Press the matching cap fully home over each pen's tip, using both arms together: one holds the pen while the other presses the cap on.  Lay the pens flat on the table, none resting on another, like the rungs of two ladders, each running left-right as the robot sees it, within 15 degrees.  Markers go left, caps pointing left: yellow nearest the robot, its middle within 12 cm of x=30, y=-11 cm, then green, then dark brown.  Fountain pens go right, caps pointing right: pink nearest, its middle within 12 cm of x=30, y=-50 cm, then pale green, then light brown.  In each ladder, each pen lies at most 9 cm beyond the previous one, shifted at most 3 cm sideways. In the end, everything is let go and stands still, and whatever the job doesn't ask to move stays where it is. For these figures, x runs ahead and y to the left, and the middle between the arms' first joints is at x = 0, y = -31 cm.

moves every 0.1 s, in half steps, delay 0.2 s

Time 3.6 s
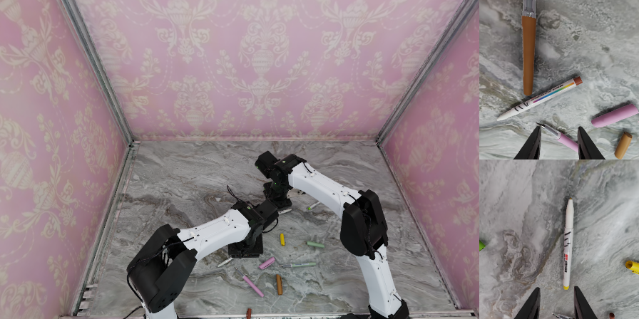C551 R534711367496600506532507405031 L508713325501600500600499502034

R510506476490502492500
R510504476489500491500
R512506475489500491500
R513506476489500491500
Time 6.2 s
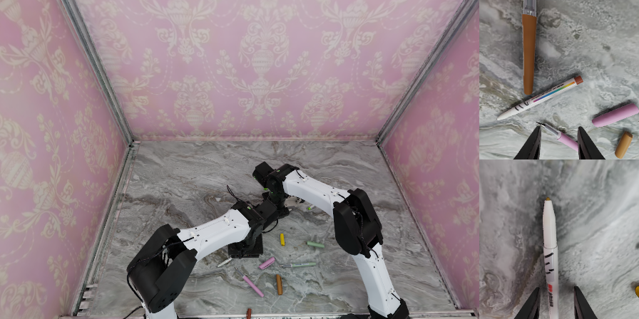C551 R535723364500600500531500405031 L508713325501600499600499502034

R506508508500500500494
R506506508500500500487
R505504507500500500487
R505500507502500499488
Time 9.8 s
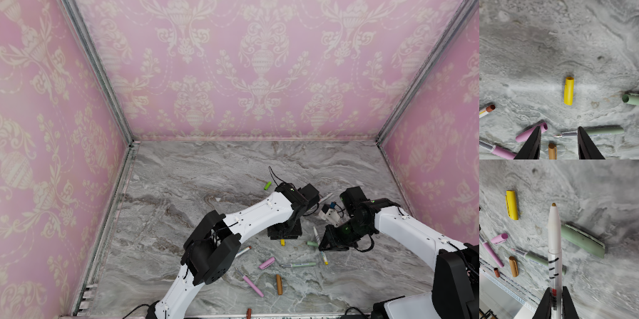C551 R570710328452587489586550513009 L539709339504600502600496501034

R516476443494440531500 L505508497497498507500
R517474444494440531500 L498510494497498507500
R519474443492442530500 L499510496
R512474455493458525500 L502510496
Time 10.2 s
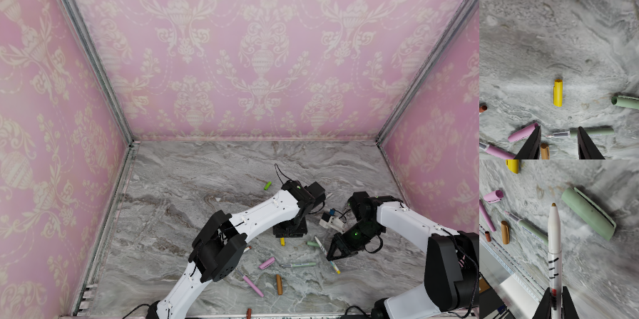C551 R575711321449581471574559533009 L542709339503600501600497501034

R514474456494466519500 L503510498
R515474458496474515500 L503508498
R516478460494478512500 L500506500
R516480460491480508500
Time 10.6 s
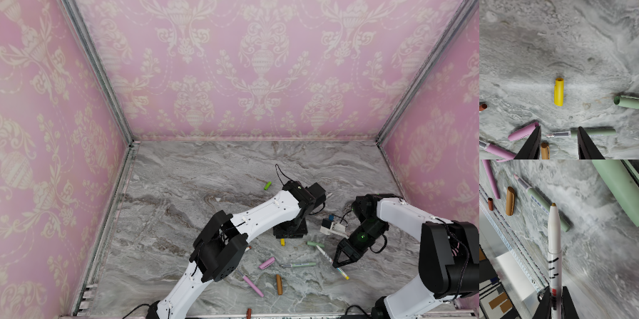C551 R578710315448575459560566545009 L542709339501600500600499502034

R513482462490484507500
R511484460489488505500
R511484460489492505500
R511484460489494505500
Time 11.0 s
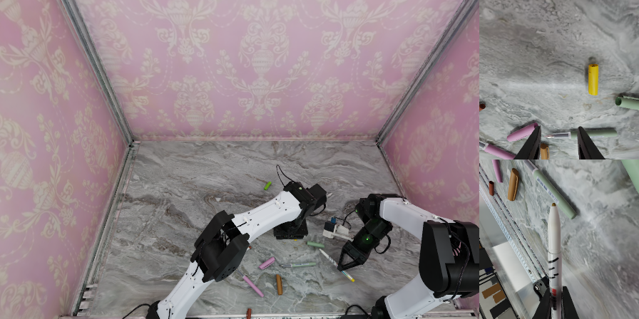C551 R581709313449574456555567550009 L542710338501600500600499502034

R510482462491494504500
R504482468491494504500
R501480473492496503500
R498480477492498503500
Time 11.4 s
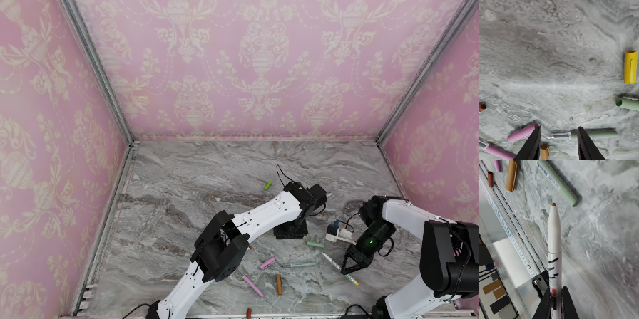C551 R583710311450573454553568550009 L542710339500600500600500502034

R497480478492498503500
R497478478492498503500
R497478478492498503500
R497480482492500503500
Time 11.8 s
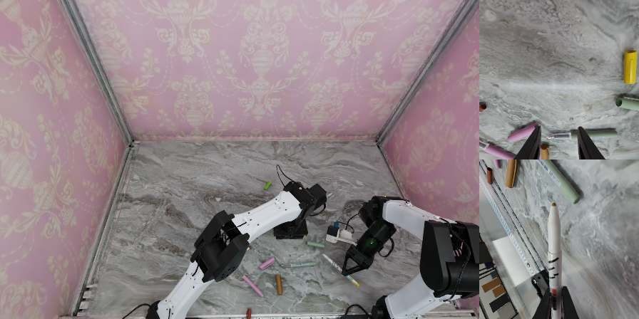C551 R583710310450573453552568551009 L542710339500600500600500502034

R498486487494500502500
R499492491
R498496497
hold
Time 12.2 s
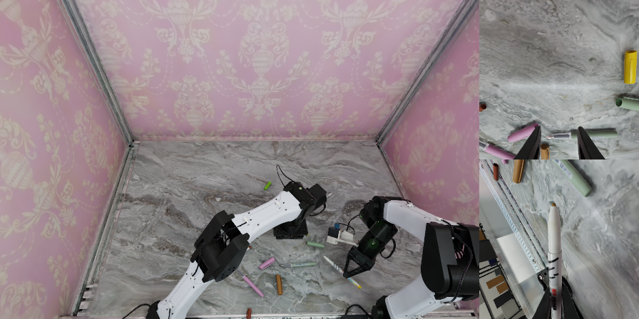C551 R583708308450571450551570549009 L542710339500600500600500502034

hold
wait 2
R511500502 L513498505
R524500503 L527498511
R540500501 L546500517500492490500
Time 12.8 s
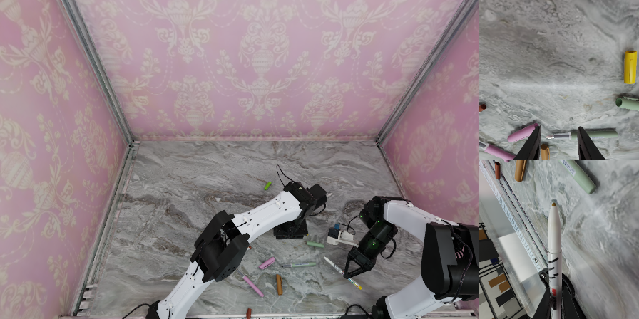C551 R583707307450571450551571549009 L542710339500600500600500502034

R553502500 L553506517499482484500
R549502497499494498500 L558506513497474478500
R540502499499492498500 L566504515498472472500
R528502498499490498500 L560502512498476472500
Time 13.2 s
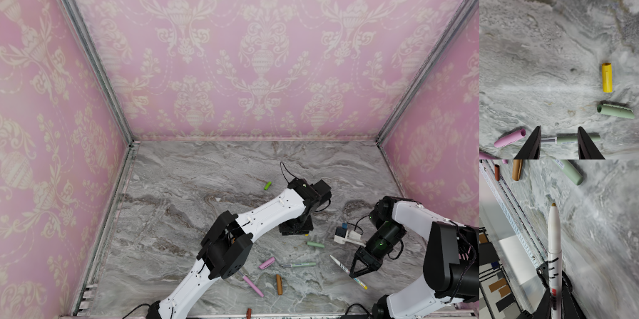C551 R588707308447571453552571547009 L548709342505600502600495506034

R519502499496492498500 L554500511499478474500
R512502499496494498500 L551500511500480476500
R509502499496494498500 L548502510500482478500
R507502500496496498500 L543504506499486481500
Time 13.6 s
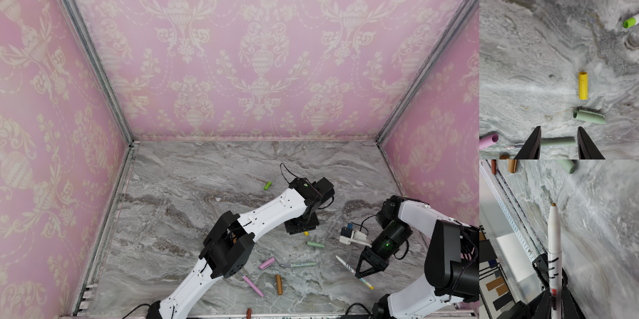C551 R592707307448571453552570549009 L554709345514599504597485518034

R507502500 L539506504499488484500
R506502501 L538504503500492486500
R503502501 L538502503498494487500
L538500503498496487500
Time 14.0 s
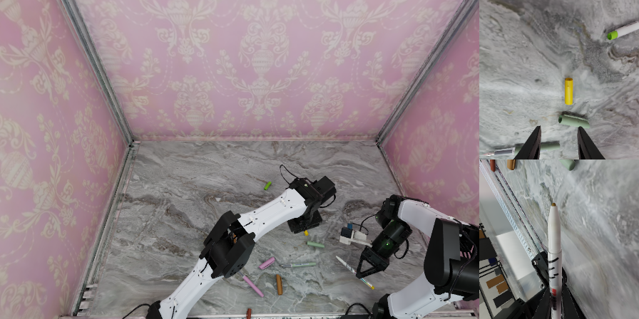C551 R592707307449571451551570549009 L558710347520598507595479525034

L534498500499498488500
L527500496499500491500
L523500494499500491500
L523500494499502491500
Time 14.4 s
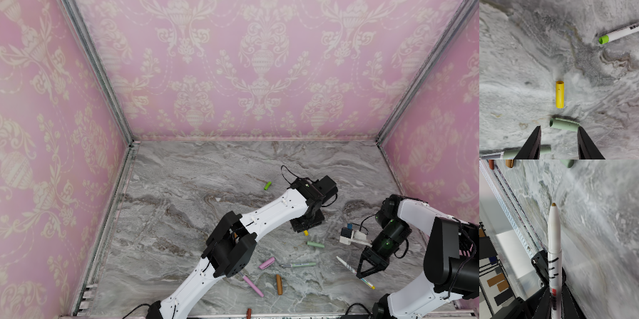C551 R593707307450571450551571549009 L560710348522597508593476528034

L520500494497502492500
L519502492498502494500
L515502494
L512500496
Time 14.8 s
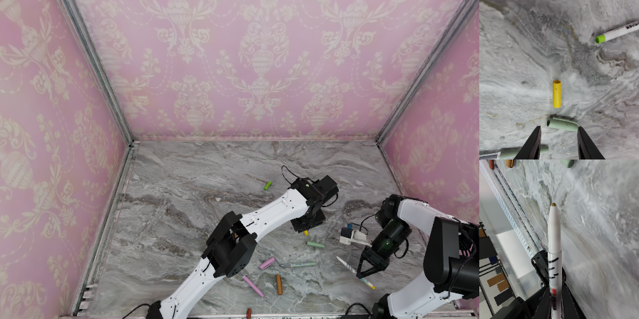C551 R593707307450571450551571549009 L561710348523597508593475528034

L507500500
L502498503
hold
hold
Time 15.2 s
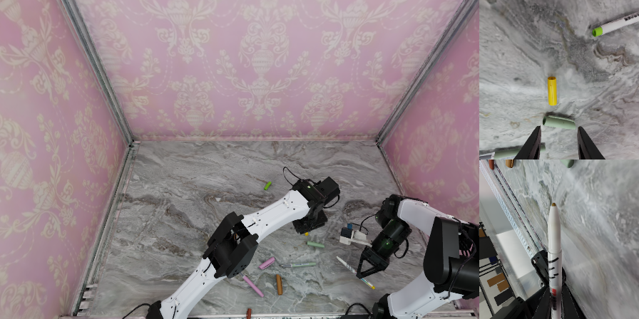C551 R593707307450571450551571549009 L563710347525597507593474527034

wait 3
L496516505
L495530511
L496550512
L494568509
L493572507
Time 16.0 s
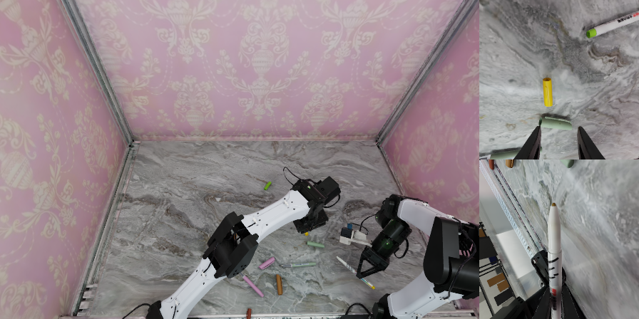C551 R593707307450571450551571549009 L564711348527596508592472527034

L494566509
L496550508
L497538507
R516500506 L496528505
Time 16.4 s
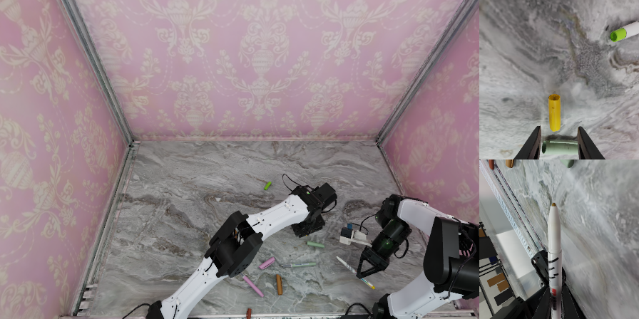C551 R593707307450571450551571549009 L564720348525596507593474527034

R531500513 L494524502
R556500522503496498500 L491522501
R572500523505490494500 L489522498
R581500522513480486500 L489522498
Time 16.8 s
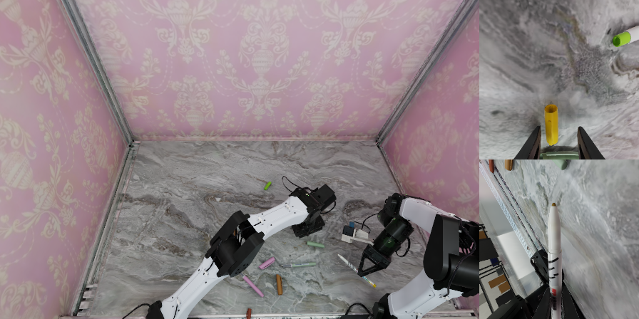C551 R595707309449571451552571548009 L565722349527596508592472527034

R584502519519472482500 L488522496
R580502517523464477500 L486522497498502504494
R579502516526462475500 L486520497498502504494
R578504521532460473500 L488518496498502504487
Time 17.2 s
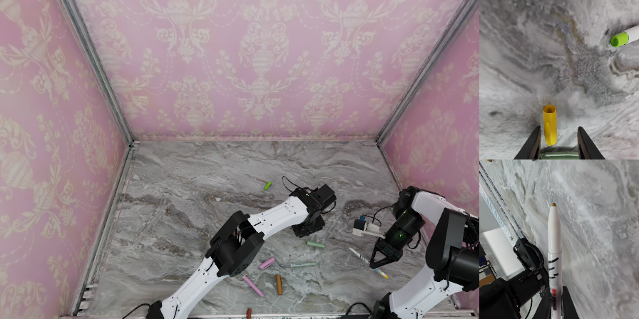C551 R607707315456577454554564555009 L565722349527596509592471527033

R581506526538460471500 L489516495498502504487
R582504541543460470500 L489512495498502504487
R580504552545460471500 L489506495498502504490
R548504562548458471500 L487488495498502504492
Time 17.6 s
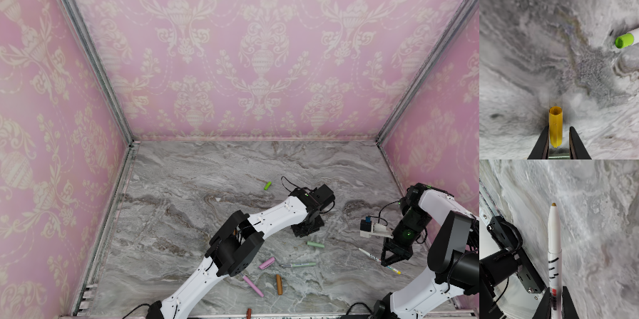C551 R616708317471586458549552570009 L565723349527596508592471527016

R518504565549458473500 L483472493498502504493
R483502560551460475500 L478446489499502506495
R459504550548460479500 L473418485499502506495
R450504544550462480500 L465396481502508499504
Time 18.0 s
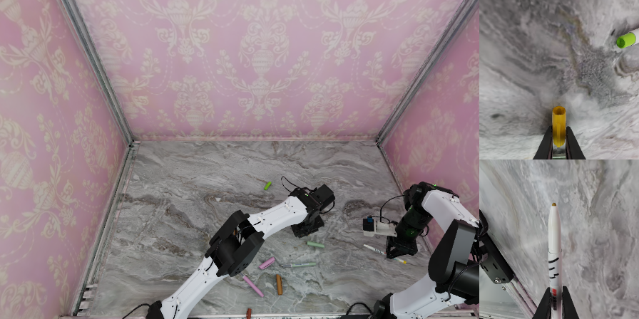C551 R620708323487595471539532587009 L564723349527596507592472527011

R448502544551464482500 L462378477505516489500
R447500546553468485500 L452384470508528480500
R445500550552470488500 L448404468509538474500
R440498554555470491500 L450432467508546470500
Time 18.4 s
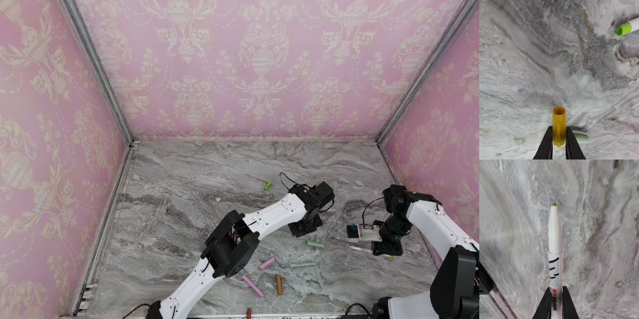C551 R610708325497599488519513597009 L560715346526597505593474524011

R437498556554470494500 L459450470509550464500
R432494557557470497500 L467458470509552460500
R430492561556470500500 L471458469508554458500
R424488562556470503500 L474456469508556455500
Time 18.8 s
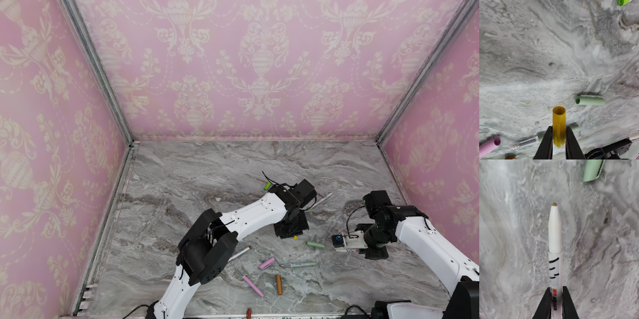C551 R599709327500600505499495600009 L549710340535594498594466508011

R421486565556470507500 L474456467507556454500
R416484565556470510500 L468460461502558454500
R414480565555468513500 L469462458501558456500
R409476568555468516500 L466464455499558457500
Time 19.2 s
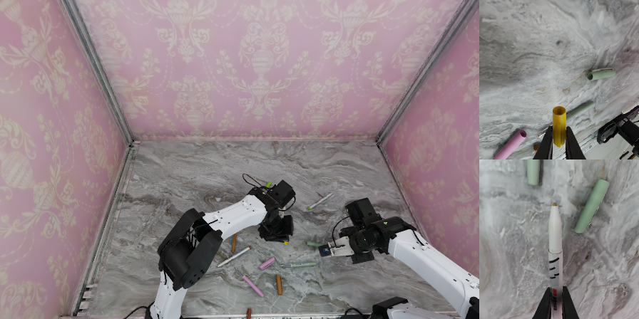C551 R587711329496598521479479595009 L542710335547587487587452488011

R404472569553466520500 L463466450496558456500
R401470568551464521500 L458466444493558459500
R396468567548462523500 L453466440490558461500
R390470562543462524500 L450472435487556463500
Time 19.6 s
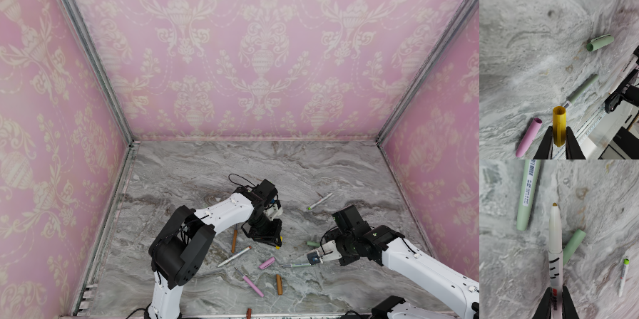C551 R575711331486593533463464586009 L535710332555578471573438471011

R386470557539462524500 L446480433480556465500
R387468552535466522500 L443490432478550472500
R393464550532472522500 L445490438480540478500
R406456551530480523500 L455480446484530480500
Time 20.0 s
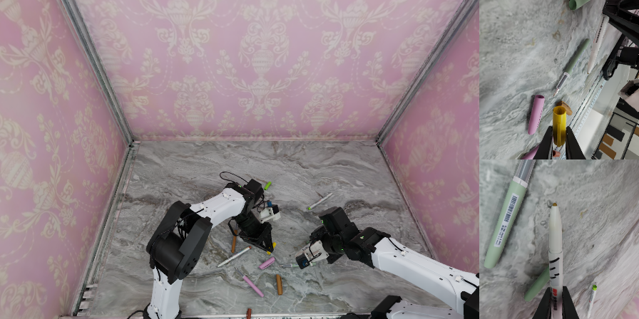C551 R563713335475589537449455574009 L528709326557568454554427458011

R413448550529488524500 L477474463489518484500
R422448545528492522500 L491480472489510488500
R428450540525494522500 L499484481490506492500
R436454537524498520500 L503484486488502494500
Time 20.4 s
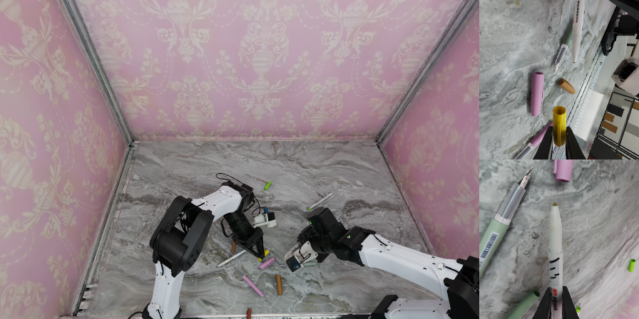C551 R553714336469588536442453566009 L522709322554563444542422454011

R443454540523500518500 L504484488489502495500
R447456537523502518500 L505480489491500494500
R451456534523504518500 L504480488491500494500
R453456530523506518500 L501480487489500495500
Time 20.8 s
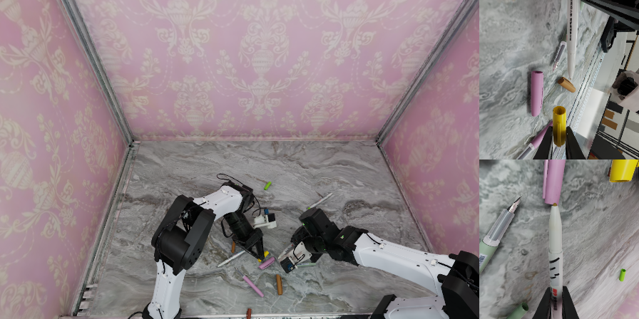C551 R548713335467588535440452564009 L522710321553562442541421454011

R453456530523506518500 L504480488491500494500
R458456534523506518500 L502480489489500495500
R461456539521506520500 L502482489492500496500
R465456541521506520500 L502488492493500497500
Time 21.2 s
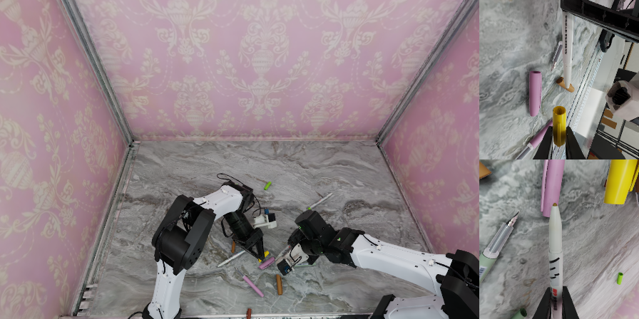C551 R546713334467587536440451563009 L522709321553561441540421454011

R465456541521504520500 L499494496
R465456541521504520500
R465456541523504518500
R467458537520504518500
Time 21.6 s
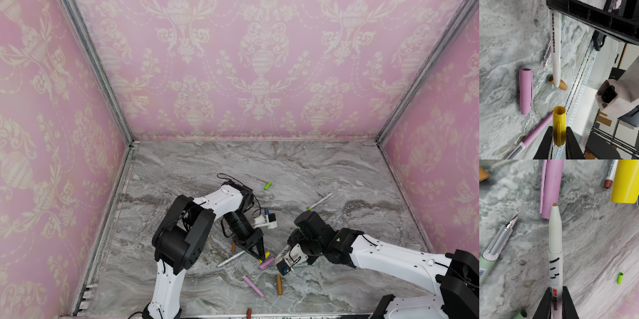C551 R545713334467587536440451564009 L522707320554558439539418457011

R473466531517502515500
R478474520514500513500
R483480514508500509500
R487484509507500507500
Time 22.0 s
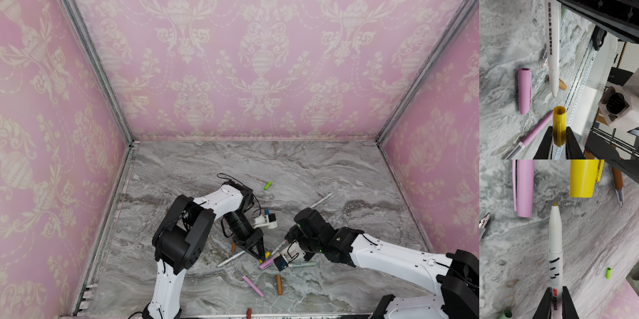C551 R543710337464584541444445562009 L522707320554558439539418457011

R488488504505498507500
R490492500
R495496496
R497500492
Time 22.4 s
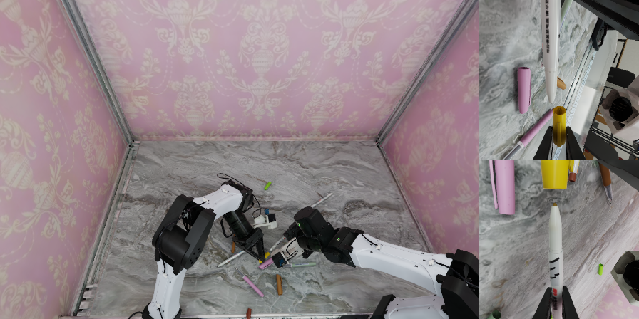C551 R542708339462581545446441560009 L522707319554557438539418458011

R499502491
R500502490
R500502490
R502504492
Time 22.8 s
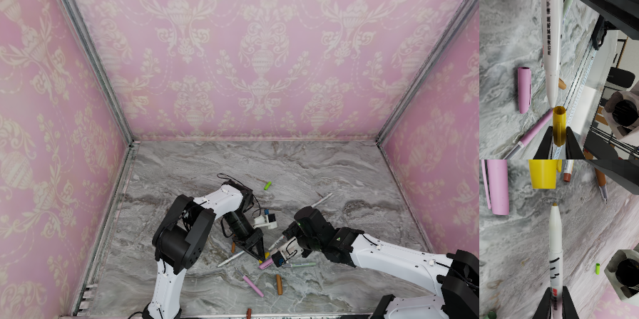C551 R541708340462580546446440559009 L522707319554557438539418458011

R502508492
R502510492493498497500
R502510492493498497500
R503510493495498496500
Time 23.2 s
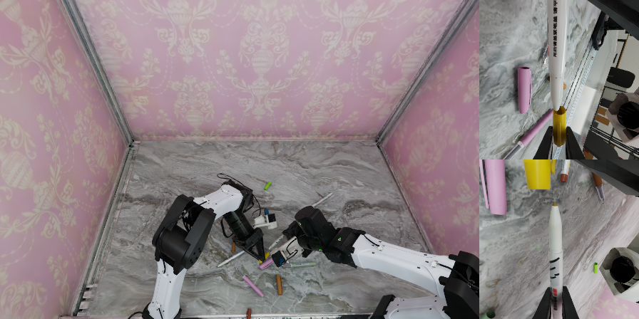C551 R541707340461579547447439559009 L522707319554557438539418458011

R503510493496498498500
R505510494495498496500
R505508494496498498500
R505508494 L499500503
R503504498
R502502503 L495498496
R505502504 L492500496
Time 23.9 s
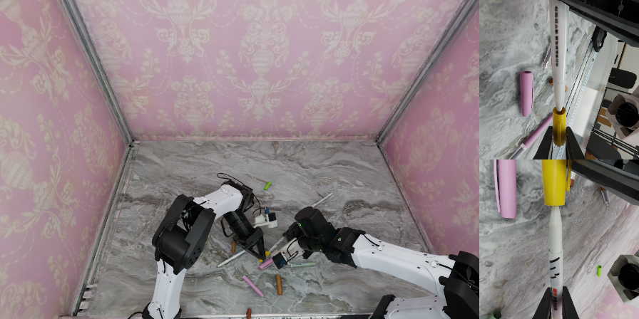C551 R541708338460581544446441560009 L523707320555557440538418457011

R504502502 L492500496
R501502502 L492500496
R504502502 L493500497
R506502505 L494502499
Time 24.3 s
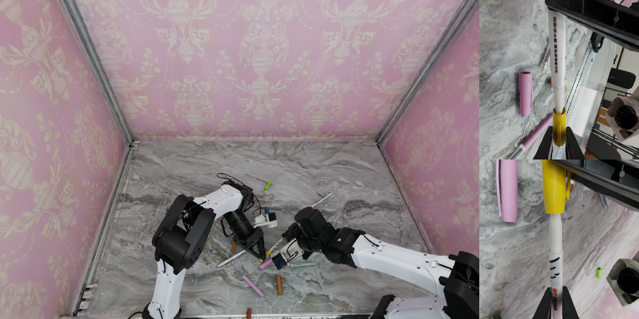C551 R540708338460581543445441559009 L523707320556557440538418457011

R510502508502504496500 L496502501
R510502508502504496500 L496502501
R510502508502504496500
R510502508502504496500
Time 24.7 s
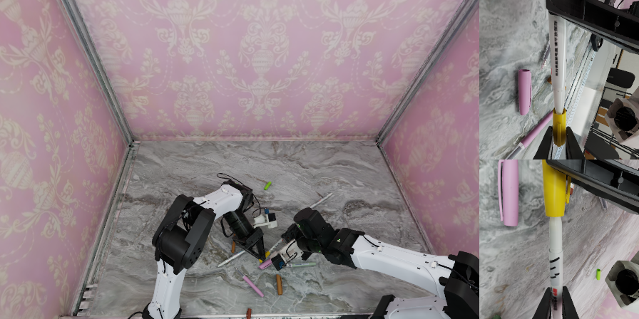C551 R540708337459581543446441559009 L522707320555557439538418458011

R508502509
R508502509
R507502507
R506502505
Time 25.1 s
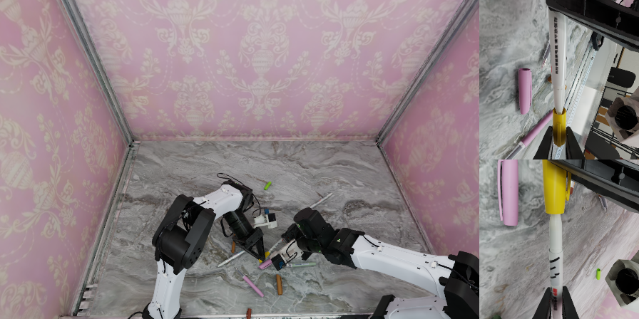C551 R540708337459581543446441559009 L522707320554557439538418457011

R505502504
R504502502
R504502502
hold
